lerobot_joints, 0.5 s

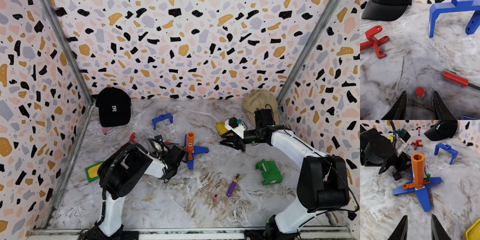R joints 4 95 65 -32 -56 -57, 354 -145 164, 23 84 -49, 97 -25 1, 30. L joints -40 114 49 11 -51 -45, 384 148 22, 79 35 -50, 39 -92 -1, 35. Camera -139 70 867, 65 -3 -76, -2 -100 3
{"right_j1.pos": 3.7, "right_j2.pos": 95.0, "right_j3.pos": 65.1, "right_j4.pos": -32.4, "right_j5.pos": -56.1, "right_j6.pos": -57.3, "right_grip.pos": 32, "left_j1.pos": -39.8, "left_j2.pos": 114.2, "left_j3.pos": 49.5, "left_j4.pos": 11.1, "left_j5.pos": -51.0, "left_j6.pos": -44.6, "left_grip.pos": 38}

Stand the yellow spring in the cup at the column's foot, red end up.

{"right_j1.pos": 3.7, "right_j2.pos": 95.0, "right_j3.pos": 65.1, "right_j4.pos": -32.4, "right_j5.pos": -56.1, "right_j6.pos": -57.3, "right_grip.pos": 32, "left_j1.pos": -38.9, "left_j2.pos": 114.5, "left_j3.pos": 49.3, "left_j4.pos": 13.5, "left_j5.pos": -50.0, "left_j6.pos": -42.8, "left_grip.pos": 39}
